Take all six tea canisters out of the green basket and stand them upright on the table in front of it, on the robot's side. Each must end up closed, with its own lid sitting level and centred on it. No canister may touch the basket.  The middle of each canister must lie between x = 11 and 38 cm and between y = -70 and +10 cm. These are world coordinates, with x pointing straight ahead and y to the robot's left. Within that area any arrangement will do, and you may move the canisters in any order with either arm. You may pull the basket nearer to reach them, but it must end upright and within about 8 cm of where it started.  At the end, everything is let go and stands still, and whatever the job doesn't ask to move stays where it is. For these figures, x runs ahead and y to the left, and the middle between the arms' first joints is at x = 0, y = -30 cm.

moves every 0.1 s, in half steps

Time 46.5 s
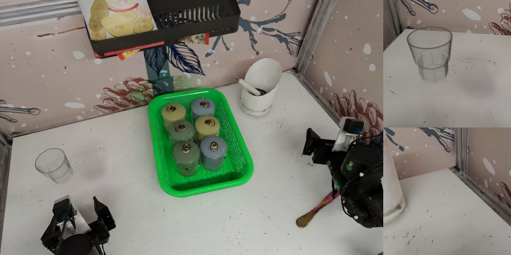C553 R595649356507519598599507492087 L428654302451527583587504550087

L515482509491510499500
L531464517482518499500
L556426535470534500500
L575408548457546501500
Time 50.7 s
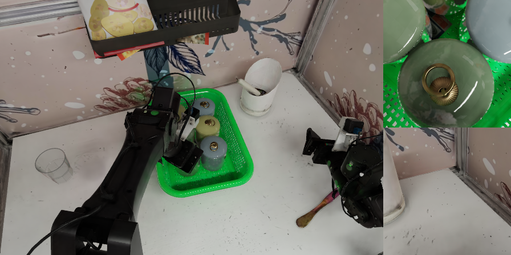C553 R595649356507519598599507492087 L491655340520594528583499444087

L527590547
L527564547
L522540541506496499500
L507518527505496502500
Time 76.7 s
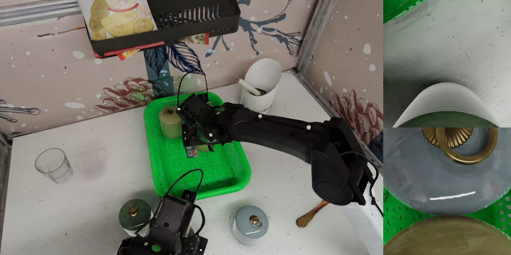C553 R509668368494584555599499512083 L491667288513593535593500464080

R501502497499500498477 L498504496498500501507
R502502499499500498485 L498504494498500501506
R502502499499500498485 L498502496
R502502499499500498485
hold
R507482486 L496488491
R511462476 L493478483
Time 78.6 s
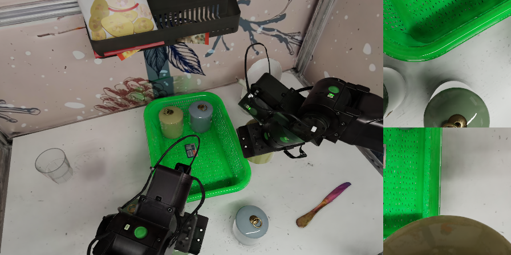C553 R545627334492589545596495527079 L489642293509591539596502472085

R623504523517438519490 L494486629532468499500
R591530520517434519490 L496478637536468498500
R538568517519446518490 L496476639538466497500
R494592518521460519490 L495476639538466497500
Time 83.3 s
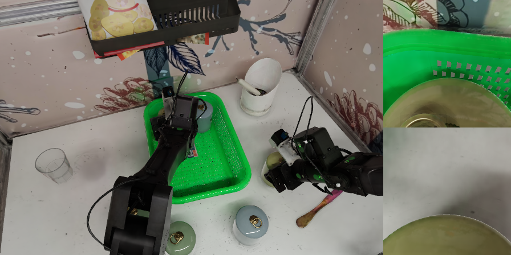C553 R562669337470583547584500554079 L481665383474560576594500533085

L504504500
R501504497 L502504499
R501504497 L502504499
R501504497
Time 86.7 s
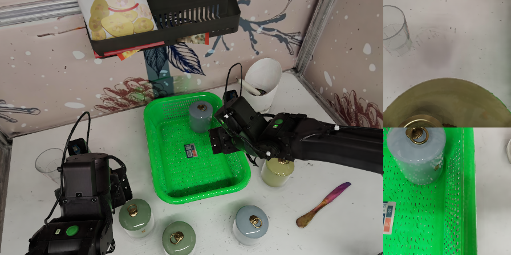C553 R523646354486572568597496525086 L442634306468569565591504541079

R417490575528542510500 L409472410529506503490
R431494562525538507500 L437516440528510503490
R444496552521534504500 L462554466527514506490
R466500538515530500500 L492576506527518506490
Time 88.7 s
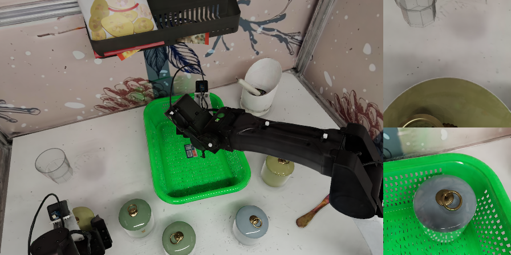C553 R506646368501560580600498500086 L431659294469560574592500539079

hold
hold
hold
R498496501
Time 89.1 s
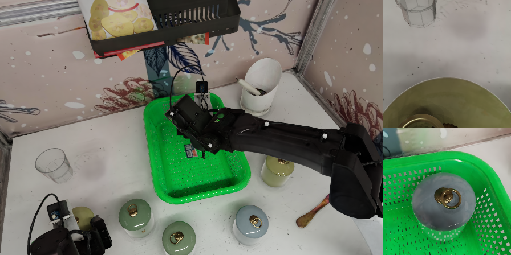C553 R507646367501560580600498500086 L431659294469560574592500539079

R498496501
R498496501
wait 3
R499504509 L502506499
R500512520 L502510499
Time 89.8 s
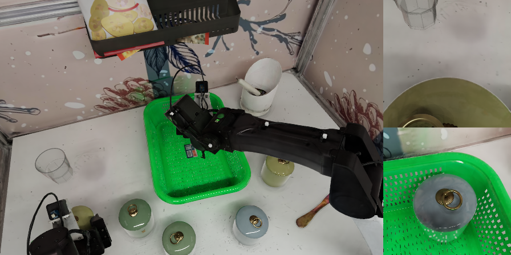C553 R506646368501560580600499500086 L430659294469560574592500539079

R498530540 L502516499
R498550562 L502522499
R497576575 L502524499
R494590577 L503530497
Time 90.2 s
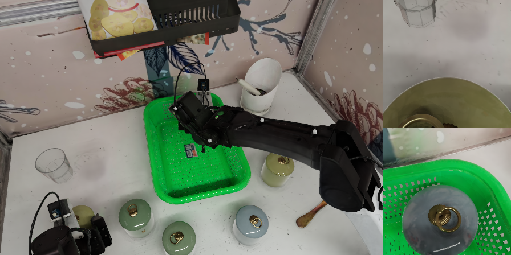C553 R508653376502559580600499498086 L430661295469560574592500539079

R488588568497494499500 L503534492
R482578564500494500500 L506538489
R479556553501492502500 L506532489
R485542546 L504526489
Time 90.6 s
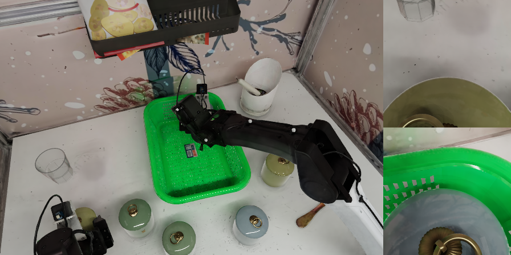C553 R507664385502560580600498499086 L430664295469560574592500539079

R488524529 L504518489
R488512518 L504516489
R489510511 L505516487
R491512510 L505518487
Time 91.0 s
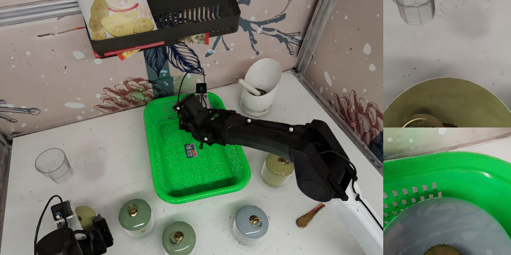C553 R507665387501560580600499500086 L430664296469559575592500539079

R493514509 L506520484
R494514507 L506520484
R497512503 L505518487
R498506501 L503510492
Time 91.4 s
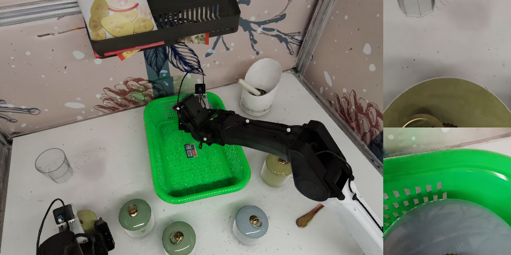C553 R506667388500560580600498501086 L431666294469560574592500539079

L501504497
hold
hold
hold
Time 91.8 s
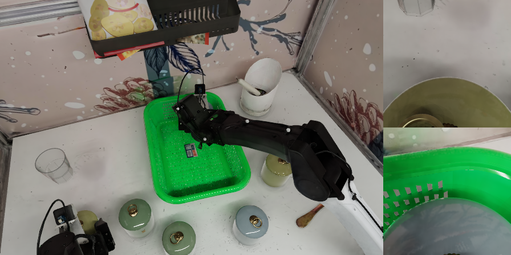C553 R506667388500560580600498501086 L431667294469560574592500539079

hold
R500498500500502500477 L500500500500500500514
R500498500500502500477 L500500500498500501509
R500498500500502500485 L500500500498500501507
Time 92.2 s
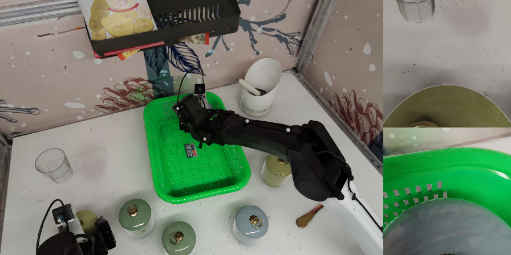C553 R506667388500560580600498501079 L430665295469558575592500539085

R502498499500500500485 L502510495
R502498499500500500485 L503512492493500499500
L503512492493500499500
R505478487 L510490478493500499500
R511456474 L514466466495500498500
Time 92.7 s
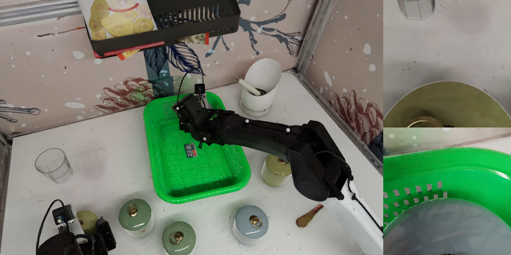C553 R506667388500560580600498501079 L431664294469558575592500539086

R518414445 L516420456
R524370420 L518398451
R518326401 L518390460489500496500
R513286399510502509490 L517394464482502493500
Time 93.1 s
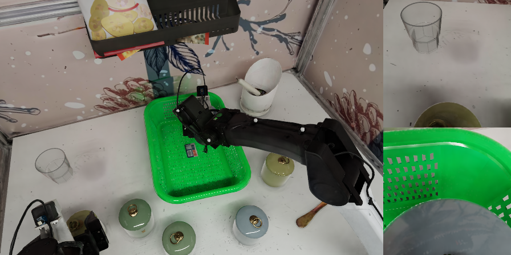C553 R509662378502565576600493503079 L432644291466551579592500539086

R518270399514506512490 L514432468476500491500
R532276402515508509490 L514462468476500491500
R564304405512510503490 L513502470479500492500
R590322409512510502490 L512516477482502493500
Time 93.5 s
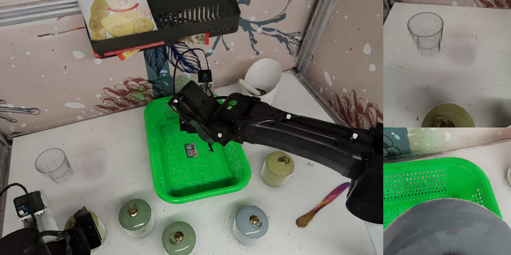C553 R509631360497564577600498506079 L433632288467556576592500539086

R640376436509508501490 L509514485489502496500
R679426460511504500490 L506504493495502498500
R697470483511500500490 L503496497
R684484504512496508490 L504494498
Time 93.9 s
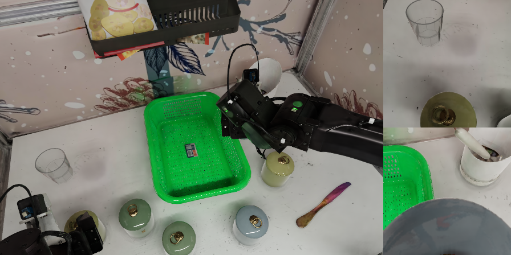C553 R538626351502566575600493504079 L433634286468560574592500539086

R661482509514490513490 L502492499
R644478506518484516490 L501492502
R637476504520480515490 L500494500
R637480504519478514490
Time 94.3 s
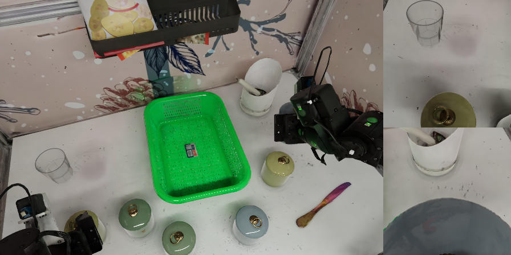C553 R569631351501567574600495504079 L433633286468560574592500539086

R633486506518474512490
R629494506520472511490
R589536505519470509490
R549572507520470507490
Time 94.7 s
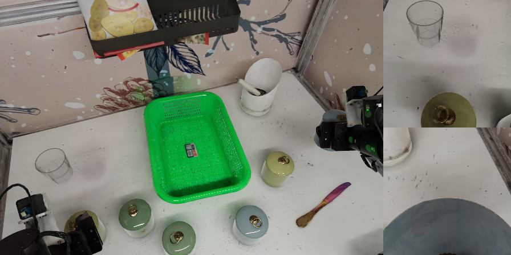C553 R596641349499568573600498504079 L433633286468560574592500539086

R499596513522470506490
R476594521525474507490
R473556533531482506490
R477518543536488508490
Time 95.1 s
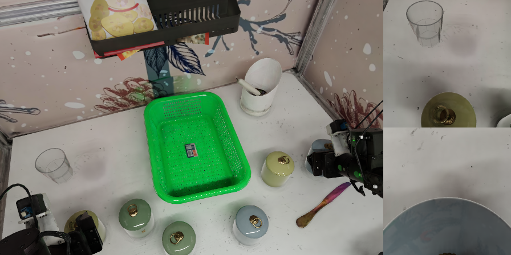C553 R596666345491573567599499513079 L433633286468560574592501539086

R482470549541492509490
R486448548538494508490
R489448535531496506490
R491456525524496505490
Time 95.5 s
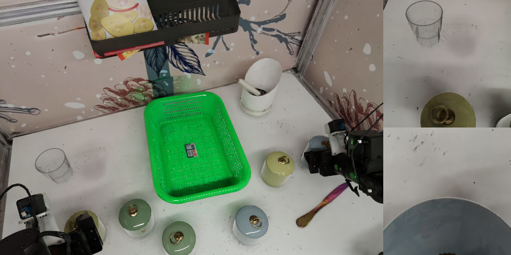C553 R595665349490567573599500514079 L433633286469560574592500539086

R491464519521496504490
R492466517519496503490
R494470516517496504490
R495472513514496503490
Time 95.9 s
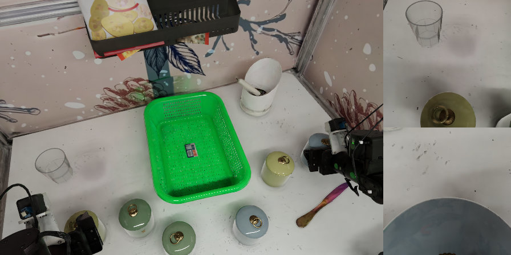C553 R594664350488564576599500515079 L433633286469560574592500539086

R496476511512498502490
R498484505507500501490
R499494503
hold
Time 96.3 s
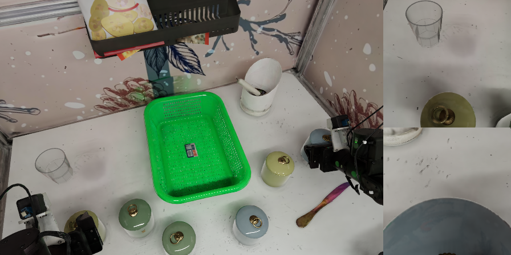C553 R594661351487560579599500516079 L433633286469560574592500539086

R499504498
R499504498
R501504497
R501504497
R501504497
R499504498
R501504497
R501504497
R501504497
R499506498
R499510498
R499516498
R500522500
R501526502
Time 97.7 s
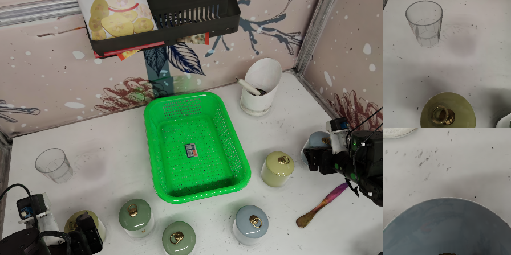C553 R594664350488562578599500516079 L433633286469560574592500539086

R500524504
R499520509
R497514512507500501490
R497508512507500501490
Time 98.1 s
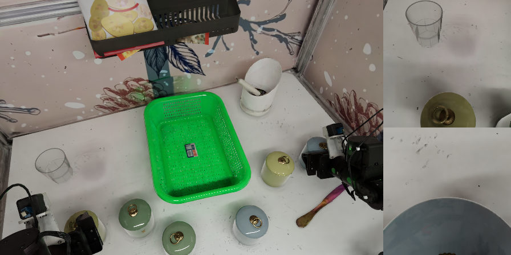C553 R594669350488563577599500516079 L433633286469560574592500539086

R497502512507500501490
R499500509
R499500507
R500500504
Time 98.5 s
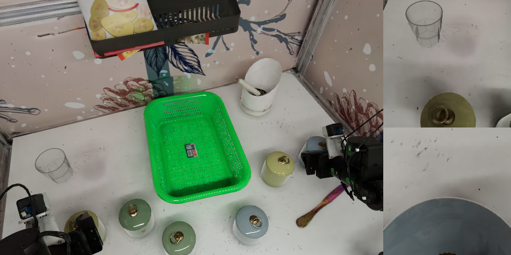C553 R594669350487561578599500516079 L433633286469560574592500539086

R500500504
R500500504
R500500504
hold
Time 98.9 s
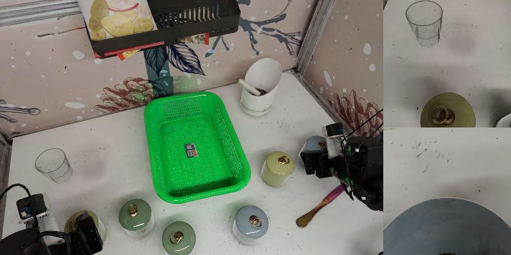C553 R594669351487561578599500516079 L433633286469560574592500539086

hold
hold
hold
R500500500500500500514
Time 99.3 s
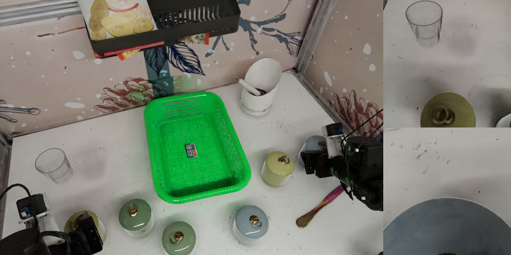C553 R594669351487561579599500516079 L433633286469560574592500539086

R500500500500500500508
R500500500500500500507
R501510493
R502516488493500499500
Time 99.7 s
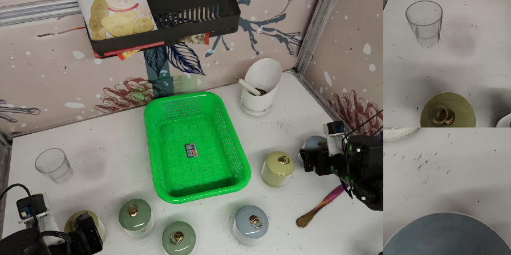C553 R594667352487557581599500516086 L433633286469560574592500539086

R502516488493500499500
R504494474493500499500
R507470460493500499500
R508428449493500499500
R509404444493500499500
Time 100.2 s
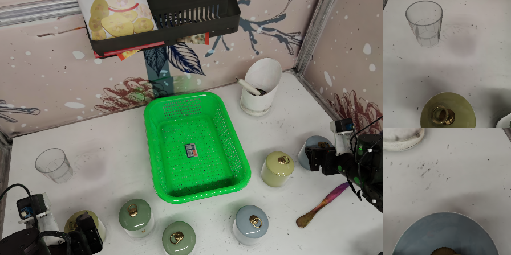C553 R594659349487555582599500516086 L433633286469560574592500539086

R507394451486500497500
R505394461481500497500
R505426465477500497500
R503458466475500498500
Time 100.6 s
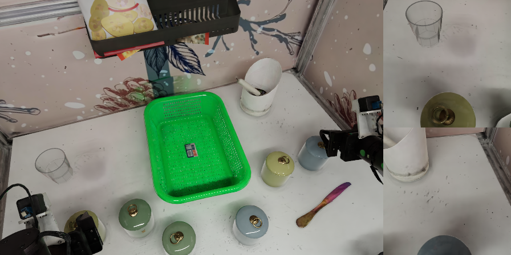C553 R595634346487552584599500516086 L433633286469560574592500539086

R504498468477500497500
R502512475481498497500
R499512483488498498500
R500502489493500499500
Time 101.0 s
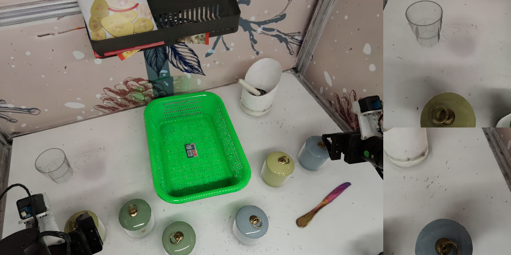C553 R596636343487560579599500516086 L433633286469560574592500539086

R499494494
R498492496
R497490499
R500492500
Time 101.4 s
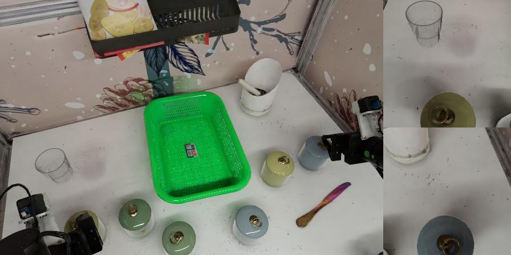C553 R595635342487561578599500516086 L433633286469560574592500539086

R500494500
hold
hold
hold
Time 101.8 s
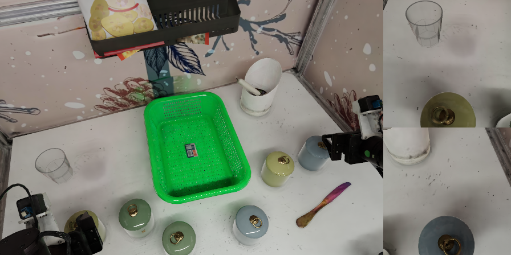C553 R595635342487561578599500516086 L433633286469560574592500539086

hold
hold
hold
hold
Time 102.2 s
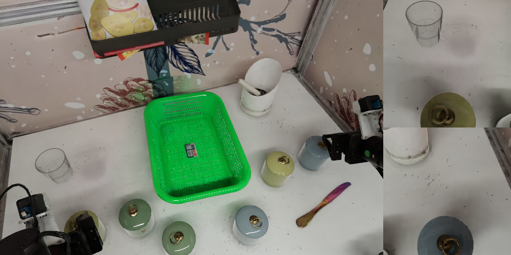C553 R595635342488561578599500516086 L433633286469560574592500539086

hold
hold
hold
hold
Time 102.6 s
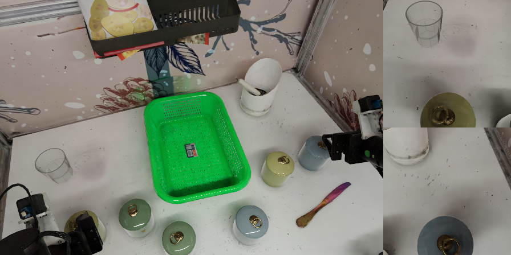C553 R595635342488561579599500516086 L433633286469560574592500539086

hold
hold
hold
hold
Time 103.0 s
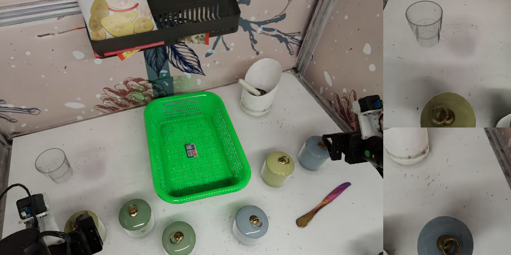C553 R595635342488561579599500516086 L433633286469560574592500539086

done
